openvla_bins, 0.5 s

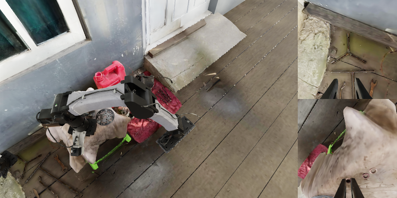R -262 152 717, 4 52 86, -100 -3 6, 10. L -688 313 791, -42 27 87, 47 -75 46, 29. Camera 1014, -1 -52 -85

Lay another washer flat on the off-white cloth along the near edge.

126 129 131 128 128 128 10 128 128 128 128 128 128 83
